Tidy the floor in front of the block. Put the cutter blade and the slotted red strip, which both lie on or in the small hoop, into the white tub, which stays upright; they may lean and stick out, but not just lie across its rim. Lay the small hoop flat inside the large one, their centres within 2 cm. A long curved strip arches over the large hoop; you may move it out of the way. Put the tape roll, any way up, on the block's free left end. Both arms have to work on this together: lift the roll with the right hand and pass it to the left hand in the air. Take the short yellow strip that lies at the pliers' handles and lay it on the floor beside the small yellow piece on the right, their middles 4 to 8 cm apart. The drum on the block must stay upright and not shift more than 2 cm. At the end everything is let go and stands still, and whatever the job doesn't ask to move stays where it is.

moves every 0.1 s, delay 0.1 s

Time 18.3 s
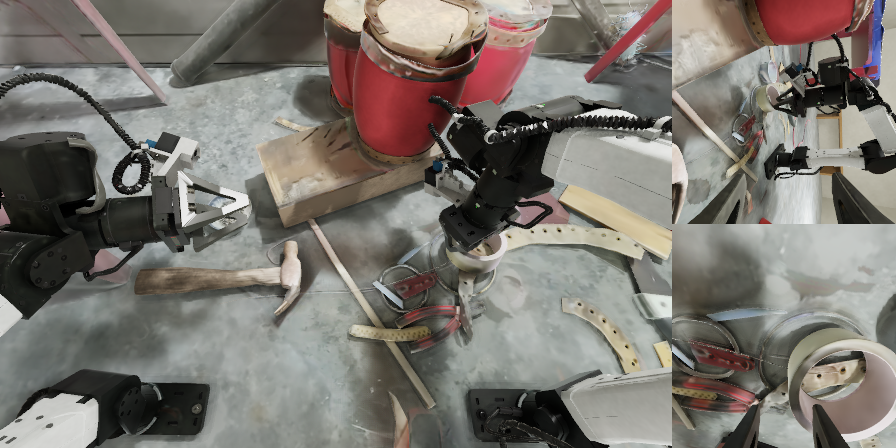C563 R551625302500600492587504550037 L468590299592527527531405490061

R506528500505500499500
R507531498505499499500
R506526501505500499500
R505521504506500499500
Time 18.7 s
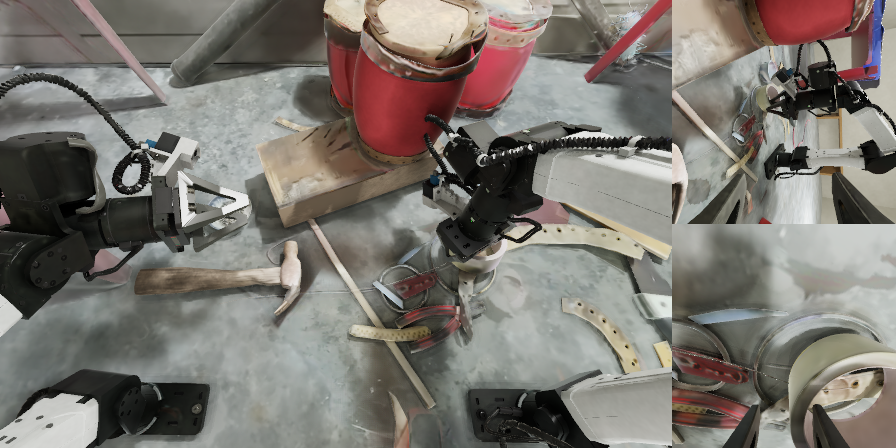C563 R552634299500600492586504550037 L468590299592527527531405490061

R504513505506500500500
R504509504504500499500
R504505503503500499487
R504503502503500499487
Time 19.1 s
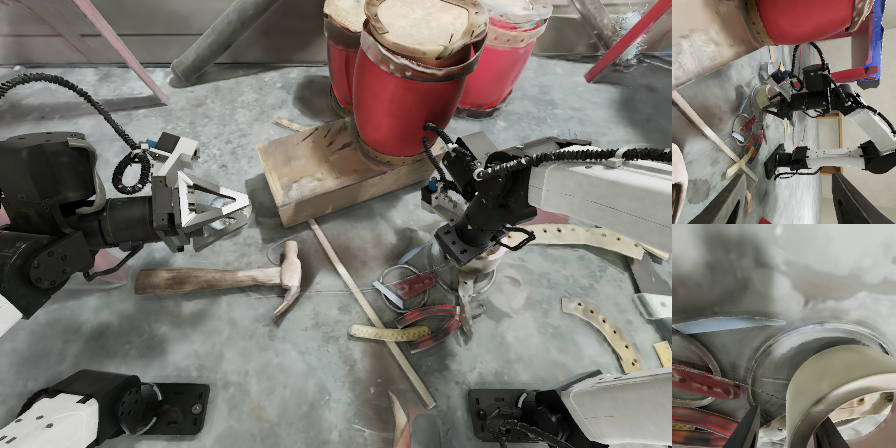C563 R552636300500600495586503550035 L468590299592527527531405490061

R504503501502501499483
R504504501502501499490
R503503500501500499490
R502501499501500499495
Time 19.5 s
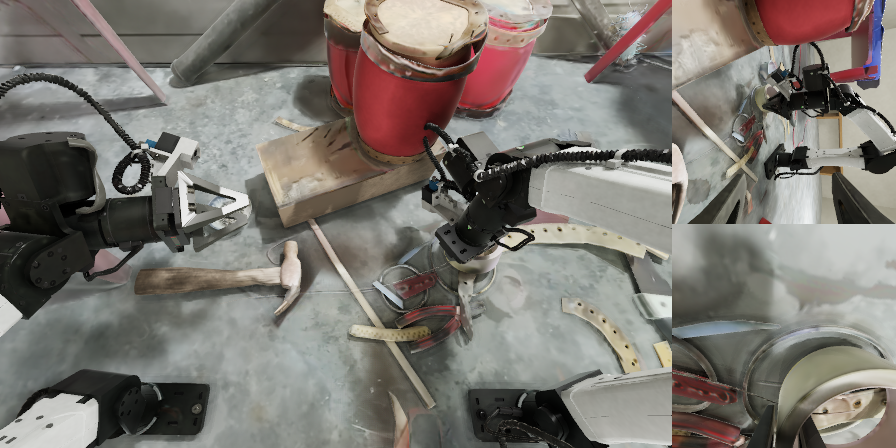C563 R553637301500600496586502550016 L468590299592527527531405490061

R501500499501500500494
R501499499500500500495
R501495499500500500495
R501491499500500500504
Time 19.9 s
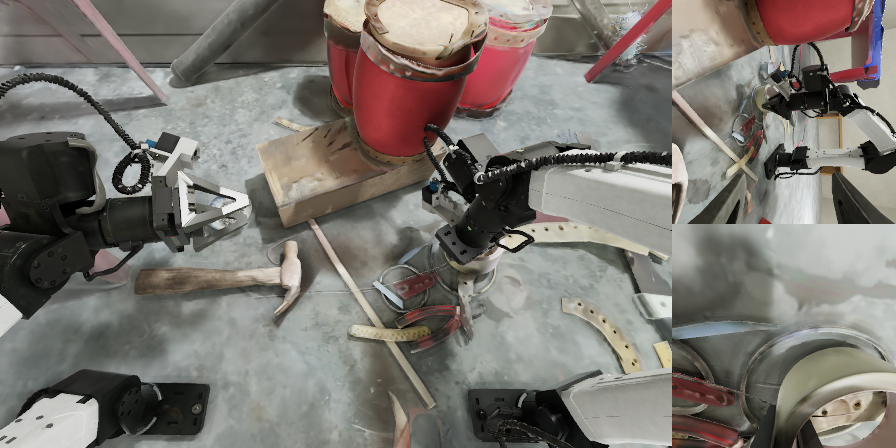C563 R553637301500600497586501550014 L468590299592527527531405490061

R501487499
R501483499
R501484499
R500486500
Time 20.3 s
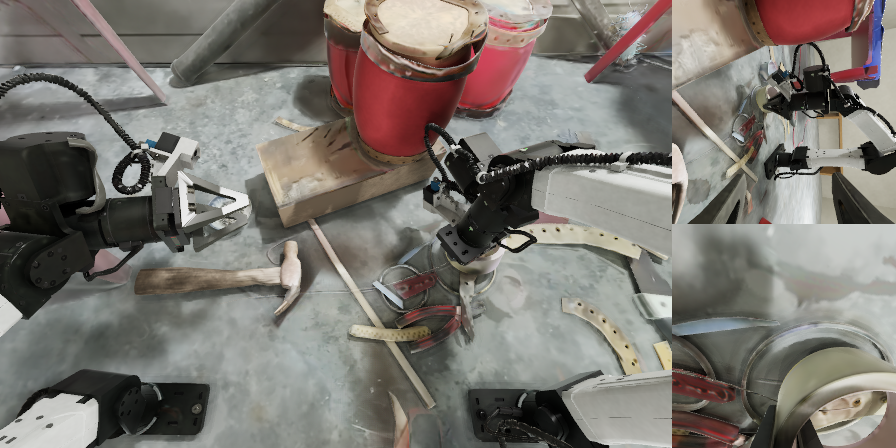C563 R553636300500600497586501550014 L468590299592527527531405490061

R500488502
R499488503
R499488504
R499488504
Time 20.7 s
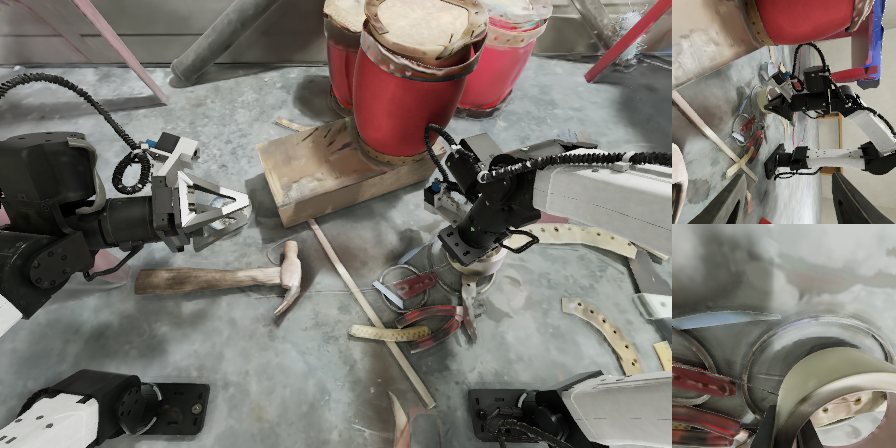C563 R553636300501600496586502550014 L468590299592527527531405490061

R499490504
R500494502
R500498500
hold
